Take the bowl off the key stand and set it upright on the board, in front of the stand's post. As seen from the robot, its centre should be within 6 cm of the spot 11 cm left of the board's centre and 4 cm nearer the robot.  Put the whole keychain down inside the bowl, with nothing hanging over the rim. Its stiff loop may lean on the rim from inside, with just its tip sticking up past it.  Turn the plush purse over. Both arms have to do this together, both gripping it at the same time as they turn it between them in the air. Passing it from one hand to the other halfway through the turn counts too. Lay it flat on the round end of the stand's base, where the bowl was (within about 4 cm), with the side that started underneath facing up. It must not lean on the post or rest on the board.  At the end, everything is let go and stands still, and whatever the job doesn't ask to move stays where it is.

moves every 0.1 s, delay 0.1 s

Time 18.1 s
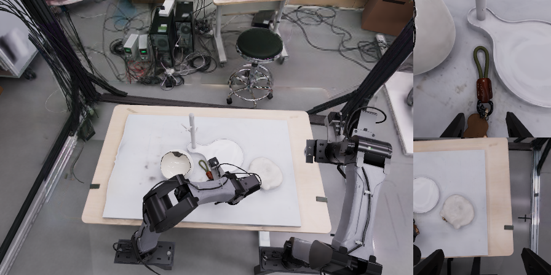C558 R593672343504588547600499493092 L511736346469572562589499546049

L495499503505496507500
L494499503505498508500
L494499503505499508500
L495499503504500508500
L495499503504500507500
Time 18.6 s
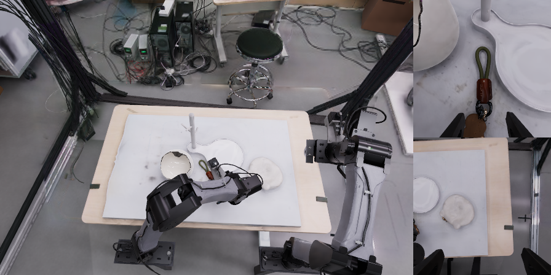C558 R593672343504588547600499493092 L511737347466570562587498550049

L496498503503500505500
L498497502502500503500
L499498501
hold
hold
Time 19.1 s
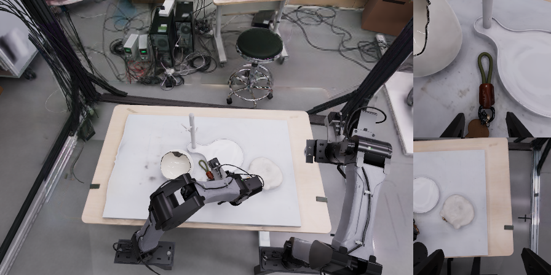C558 R593672343504588547600499493092 L510736347462566564587501550049

hold
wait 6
L497509506499499500487
L495515511499499500487
L494517513500498499493
L495517515
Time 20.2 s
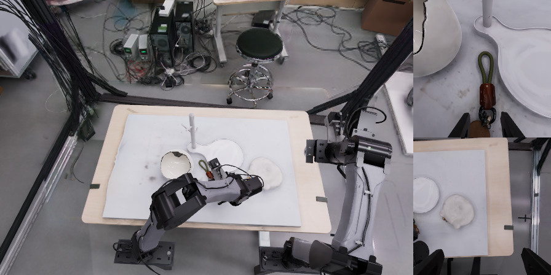C558 R593672343504588547600499493092 L510738348461566564587503550037

L494516513
L494516511
L495515509
L495514509
L495513509
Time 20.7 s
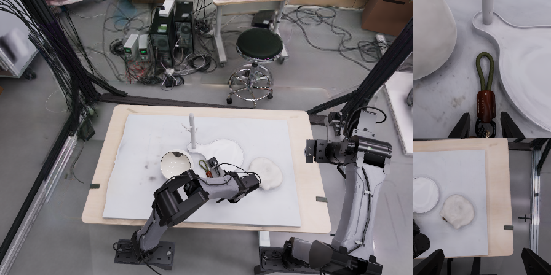C558 R593672343504588547600499493092 L509742351461566564586502551037

L495513509
L495512508
L495510506
L495508505
L496506504
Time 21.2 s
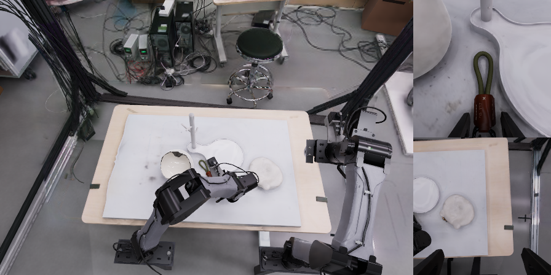C558 R593672343504588547600499493092 L508745353461566564586502551037

L496505504
L495505504
L495505504
L496504503
L499502502
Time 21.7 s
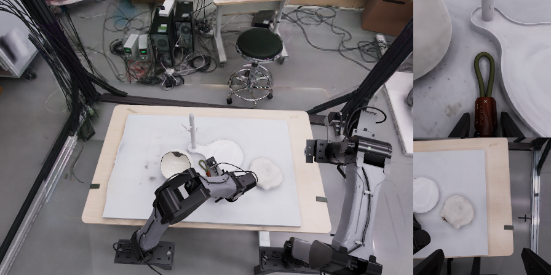C558 R593672343504588547600499493092 L507746353461566564586501551037

hold
hold
hold
L499501499499499500463
L499501499499499500463
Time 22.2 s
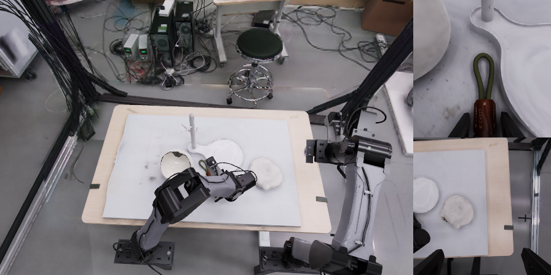C558 R593672343504588547600499493092 L507746354462566564586500551030

L499501499499499500477
L500500499499499500477
L500500499499499500477
L500500500
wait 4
R500506500500500503462 L500491499
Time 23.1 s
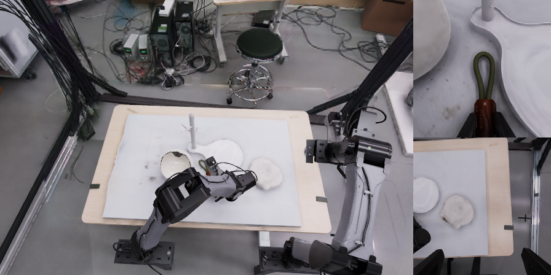C558 R593672343504588547600499493092 L507746354461566564586501551024

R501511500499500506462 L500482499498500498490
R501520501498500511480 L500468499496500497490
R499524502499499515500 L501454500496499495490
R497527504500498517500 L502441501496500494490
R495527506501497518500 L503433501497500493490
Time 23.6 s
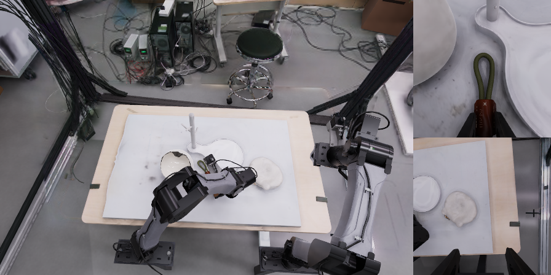C558 R595679342497590544599509489055 L507742354460571558584504554012

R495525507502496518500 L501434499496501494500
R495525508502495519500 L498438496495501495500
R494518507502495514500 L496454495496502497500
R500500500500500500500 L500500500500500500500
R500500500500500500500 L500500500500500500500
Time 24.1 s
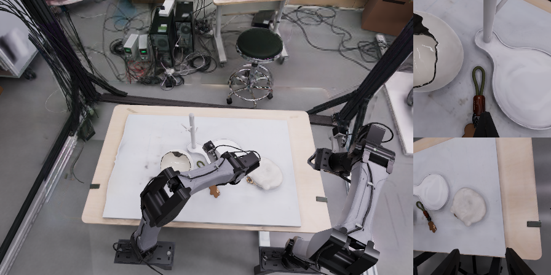C558 R596689342480589542595527487055 L508724355464576554583500556000

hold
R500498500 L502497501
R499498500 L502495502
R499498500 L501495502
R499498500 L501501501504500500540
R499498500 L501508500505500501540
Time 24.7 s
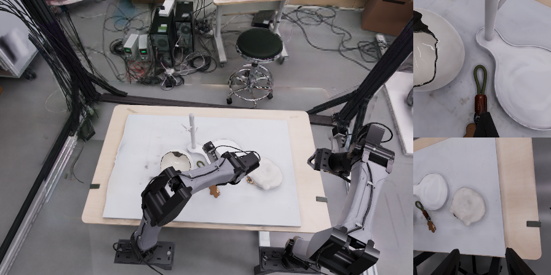C558 R596689342481589541595527487055 L508726355463577552583501556007

R499498500 L500522497508500503527
R499498500 L500533496511500505500
R499498500 L501532497511501505500
R499498500 L505526501512502503500
R499498500 L506517505512501500500
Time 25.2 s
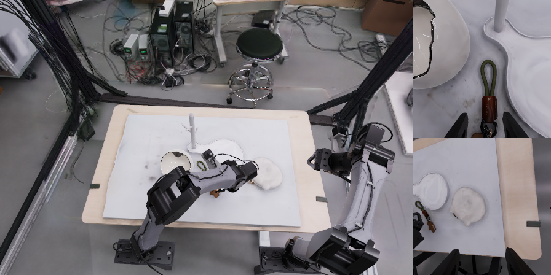C558 R596689342481589541595527487055 L505736352458573554582505557042

R499498500 L505515506512501500500
R499498500 L505514505510501501500
R499498500 L504512505509502501500
R499498500 L504509505508502500500
L502507505507503500500
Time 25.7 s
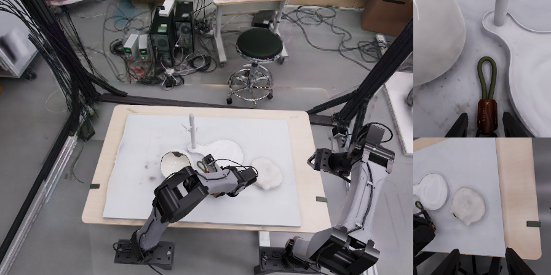C558 R596689342481589541595527487055 L505743353456569557581503558042

L502506505506502500500
L501507505505502500500
L501507505505502501500
L501504504504503501500
L500502504504503501500
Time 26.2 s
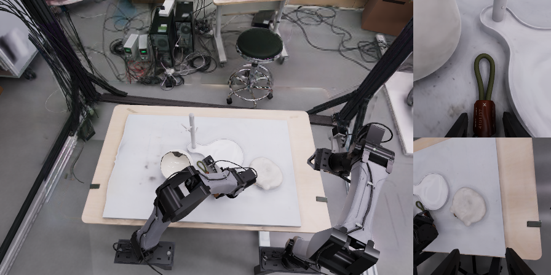C558 R596689342481589542595527487055 L506746354458569559581500558042

L500500503504503502500
L499499503504502502500
L499499503504502502500
L499499503504502502500
L500499502503502502500
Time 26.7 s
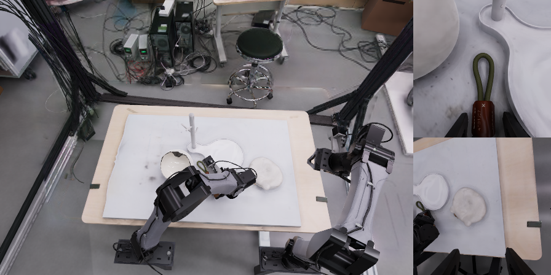C558 R596689342481589542595527487055 L506746354458568560582499558042

L501499502502502501500
L501499501
hold
hold
hold
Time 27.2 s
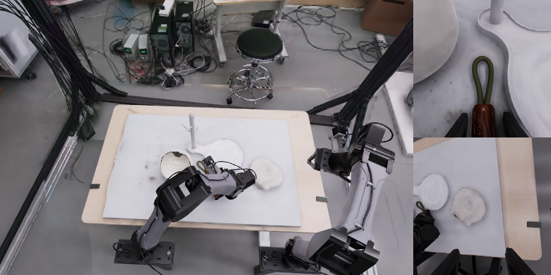C558 R596689342481589542595527487055 L506746355458566562582500557042

hold
L500498499500500500460
L500497499500500500460
L500497499500500500478
L499497499500500500477
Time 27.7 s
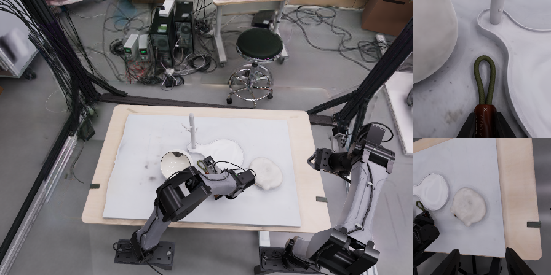C558 R596689342481589542595527487055 L506746355458566562583500556024

L499497499500500500477
L499497499
L500497499
L500497500
L500497500
L500497499
L500497499
L500497499
L500497500
L500497500
L500497499
L500497499
L500497500
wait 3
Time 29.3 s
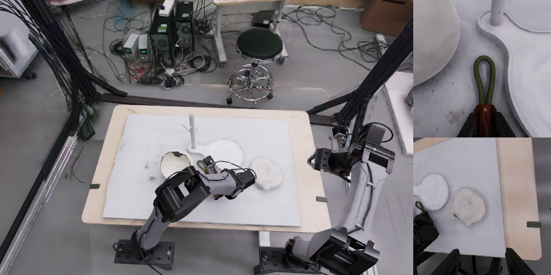C558 R596689342481589542595527487055 L505746355458566562583500556024

hold
R500504500500500502500 L503492498499499498490
R500509500499500505500 L506484496498499497490
R500516501499500509500 L512471494496499495490
R500524501498499513500 L518462492494499493490
R499532501497498515500 L521457491493499491490
R499537503497497517500 L514457488490498492490
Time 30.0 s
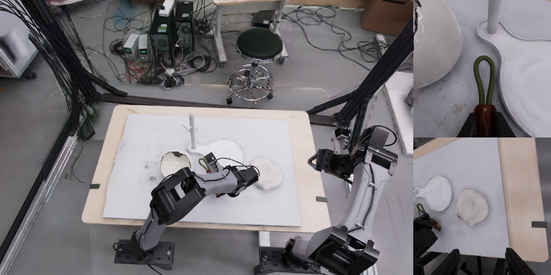C558 R596690342475587543593534485055 L508737354460568561583499556024

R498538505498496518500 L506459486488498492490
R498534506500496517500 L502465486488498494490
R498534506500496517500 L492466488487497493490
R497534505501496517500 L485467491486498492490
R497533504501496517500 L481469493487498492490
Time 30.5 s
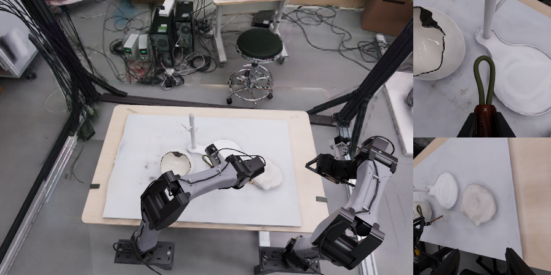C558 R597701343458581541584552483055 L510720350466577554582497557024

R496534503501496517500 L474470497486498491490
R496533502501496518500 L473473498486499491490
R495533501500496518500 L472477499486500490490
R494535501500496519500 L470481499484500488490
R492537500500497521500 L469484500483501486490
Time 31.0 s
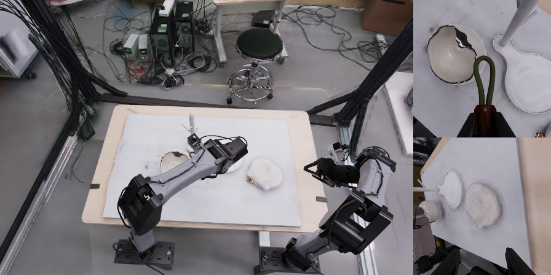C558 R598711344443572540572567483055 L497708350470586541579498561024

R491532499501497518500 L478490500485502488490
R489534498501498519500 L479497500484503486490
R488532499501498519500 L482502501483503485490
R488531498500498519500 L484502502485503484490
R488528497500499517500 L486502502487503485490
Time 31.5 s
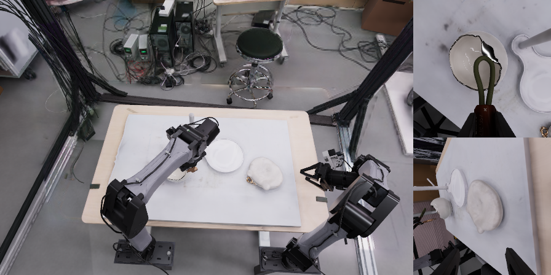C558 R597723345429559538558580484055 L482705352479595524576501565024

R488523496501499515500 L493501501489504486490
R488519495501499513500 L495501501491504487490
R488518495500499513500 L497500502492503488490
R489516494499500511500 L500500503494502488490
R489514493499500511500 L502499504495502489490
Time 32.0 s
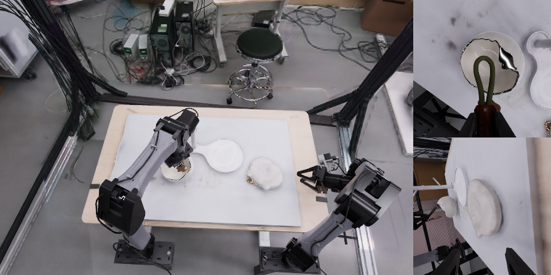C558 R596730346422550538548587485055 L474706352488599511576502565024

R490513493499500510500 L502499505496502490490
R489514493498500510500 L502498506496501490490
R489514492498500510500 L501499507496501490490
R490512492498500510500 L503499507497501491490
R490510492498500509500 L505501507497501492490
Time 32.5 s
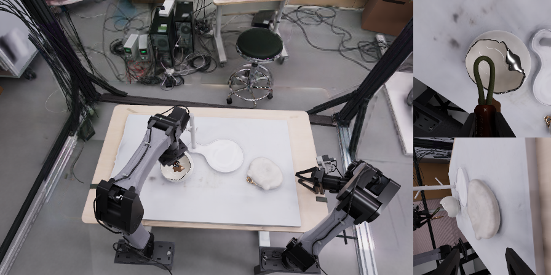C558 R595732347420545538544589486055 L471706352493600506576502564024

R491508492498500508500 L508501507498501493490
R491506492497500507500 L509501507499501493490
R491506492497500507500 L509501508499500494490
R491506491497500507500 L508501508499500494490
R492505491497500506500 L507502507499500495490
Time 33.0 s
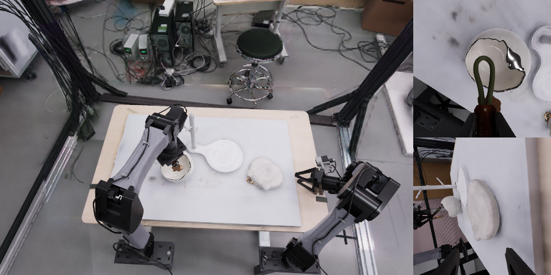C558 R595734347418543538541590487055 L471705352496600505577500564024

R494502493497500504500 L505504505499500497490
R496499496498500503500 L504504503
R497498498 L502502503
R498498498 L501500503
R498499498 L501500503
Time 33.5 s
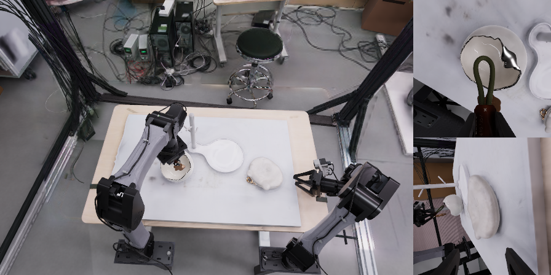C558 R593735345417540538538591486055 L472706353499600503577499564024

L500500503
L500500503
L500500503
L500500502
hold
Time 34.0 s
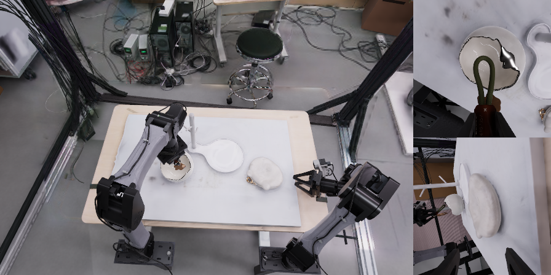C558 R593735345416540538537592485055 L473706353499600504577498564024

hold
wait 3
L498506502
L496512504
L492526507
L487539509500500502490
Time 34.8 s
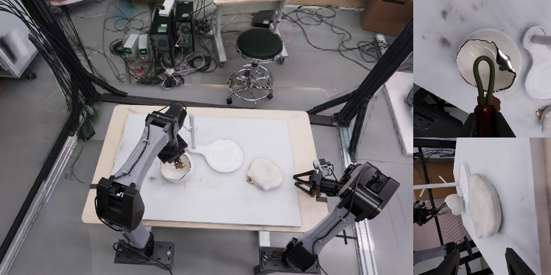C558 R593735345416540538537592485055 L473706355500600506577496564024

L489535506
L495536507502501503490
L499535506505501504490
L499530503504501504490
L501527502507500506490
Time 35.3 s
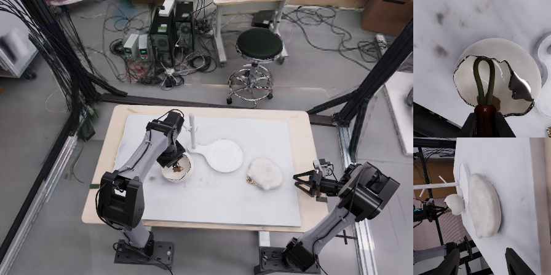C558 R593735345416540538537592485055 L469720356498600505577498564024

L505522503510500508490
L506522500510500508490
L504512501509499506490
L501506504511498506490
L501504504512498507490
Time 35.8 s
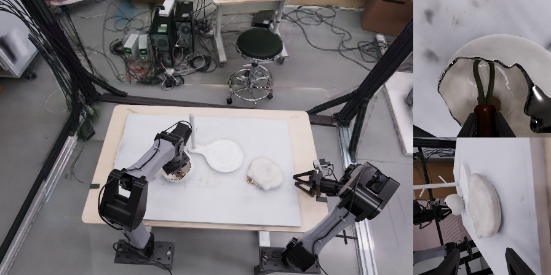C558 R593735345416540538537592485055 L471729355491599511578500562024

L501506499511498508490
L501508496509498508490
L498508495508497507490
L496511492506497508490
L495513489505497509490
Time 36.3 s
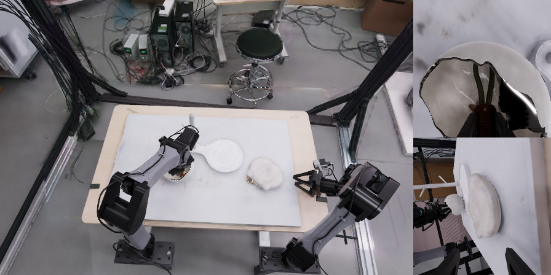C558 R593735345416540538537592485055 L474731358486596526578495562024

L494509489503498507490
L494505493503498505490
L492502494501497504490
L493501495501498504490
L493500495501498503490
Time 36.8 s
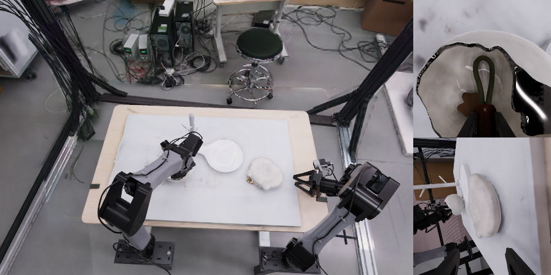C558 R593735345416540538537592485055 L474734356481594528578497562024

L494500496501498503490
L495500496
L497498498
L498497499
L498497500
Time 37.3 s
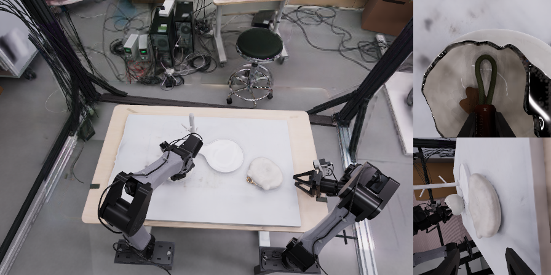C558 R593735345416540538537592484055 L473734355479594528578499563024

L499497500
hold
hold
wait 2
R497503502 L500500499500500500515
R494505504 L500500499500500500515
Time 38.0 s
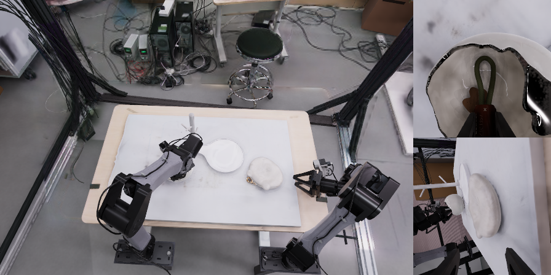C558 R593735345416540538537592484055 L473733355478593529577498564024

R485511508 L502491497500500500514
R477516514 L505483494
R475515517 L508470490499501499500
R481510519504502499500 L509462489
R488505519506503498500 L509459491500501499500
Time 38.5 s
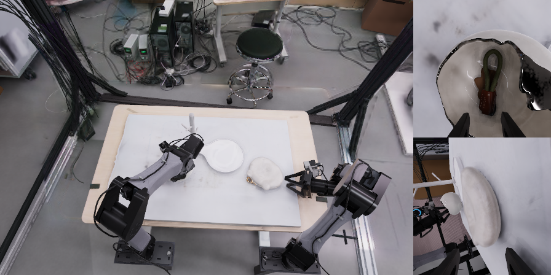C558 R585740346415541533536591481055 L474729353478593530578498563038

R493501517506503498500 L506468491
R491498517507503498500 L505476490498506500500
R490498517507502497500 L506481491499509499500
R489499516507501497500 L507481493500512498500
R492499515507500497500 L508484496500511498500
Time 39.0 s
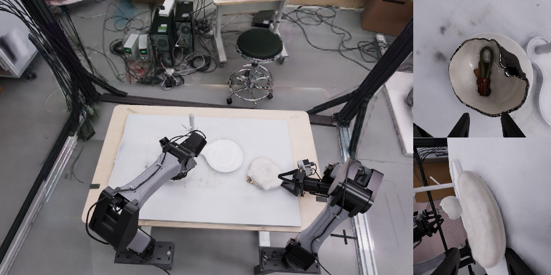C558 R579742349415540535534592479054 L476718351481592533580495560038

R494500514507501497500 L509489497499512498500
R495500512506500496500 L510492497499512498500
R494500511506500495500 L511491497499513497500
R494501511506499495500 L512491497500514496500
R494501511506499495500 L513492498500514496500
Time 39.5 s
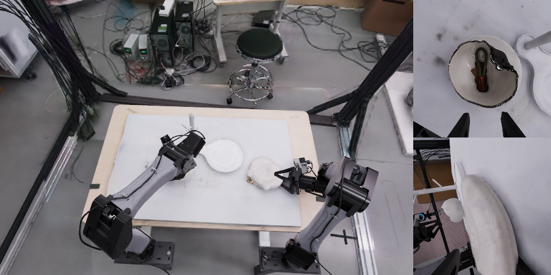C558 R576742351415538537533592479054 L477714350485591538586493551038

R495501510506499495500 L512496498499512496500
R498501508506499495500 L511500497498509497500
R500501507505499494500 L510502498498507497500
R501501506505499494500 L509502499498506497500
R501501506506499494500 L508502499498505497500
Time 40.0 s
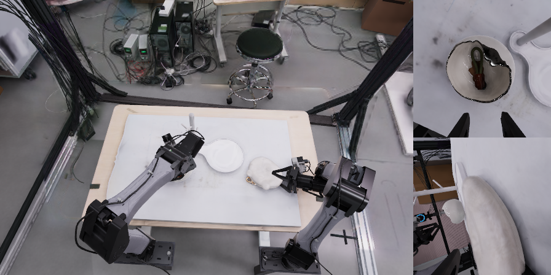C558 R574742352415538537532592479054 L478712350488591539589493544038

R501501506506498494500 L508502499498504497500
R502501505505499495500 L507502500499503497500
R502501504504499496500 L505501500499502498500
R503501503503500497500 L504501501
R502501501 L503500502
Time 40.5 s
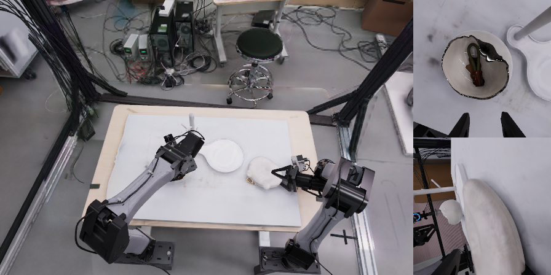C558 R574742354416540538536592483054 L479712349491592538591492541038

L502500502
L501500502
hold
hold
hold
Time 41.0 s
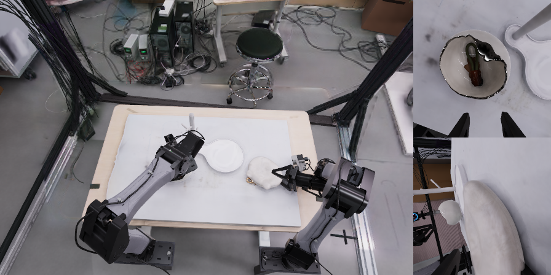C558 R574742354417540538537592485054 L479712349492592538591491541038

R499500500499500500494 L504494500502508499532
R499500500499500500494 L508489499504515498532
R498499500499500501488 L511485497506522496516
R497498501500500502488 L512482496507525495500
R496496501500500503488 L513484495507527495500
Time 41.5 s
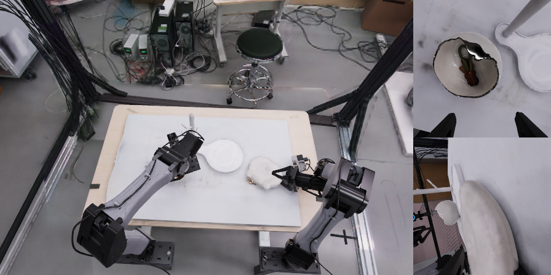C558 R575743354418543538539590484042 L481710349500591541595488528069

R495495502500500503488 L514486497507528495500
R494494502500500504488 L515490497507528495500
R494493502500500504488 L514490498507528494500
R494487501503499504488 L514491498507528494500
R494481501506497503488 L514491498508528494500
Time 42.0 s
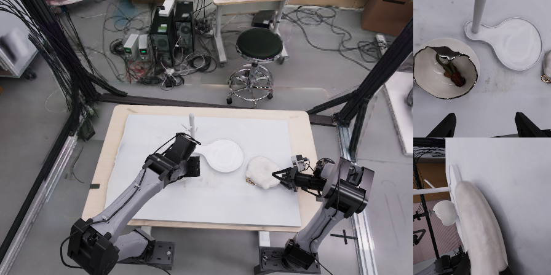C558 R575744354418544537540590484022 L486706346519588544598481494069

R493468500513493502489 L515492498508528493500
R491456498518489501494 L516493498509529493500
R488451498522487500494 L516493498509529492500
R486449499525485500494 L517493498509529492500
R480456497525485501504 L517492497509529492500
